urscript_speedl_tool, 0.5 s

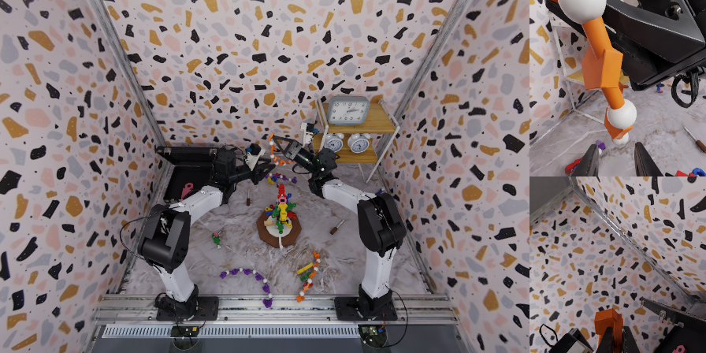R 53 517 600, -83 -33 45, 10 71 70, 6. L 33 612 566, 87 10 48, 48 -2 -88, 31. Camera 879, 2 77 64, 100 -2 0

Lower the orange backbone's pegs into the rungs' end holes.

speedl(in_tool([0.000, 0.000, 0.000, 0.00, 0.00, 0.00]), a=5) # right
rq_move(255) # right
speedl(in_tool([-0.001, 0.009, 0.031, -0.01, -0.01, -0.01]), a=5) # left
rq_move(172) # left
